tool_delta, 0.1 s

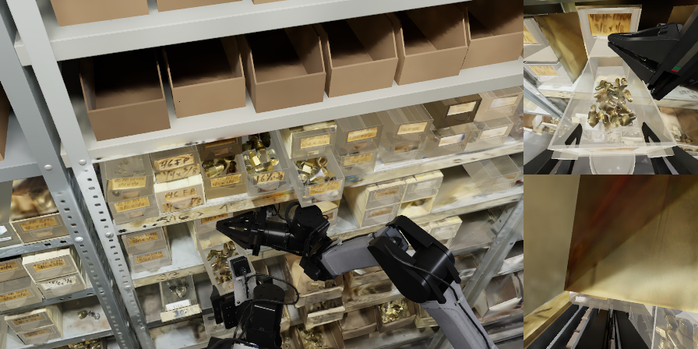R -83 874 648, -99 -13 11, -13 99 4, 5. L -55 941 547, -35 36 86, 93 2 37, 83. Camera 979, 0 74 67, 100 0 0

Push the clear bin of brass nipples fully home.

R495510495494498503497 L512503488499505498490
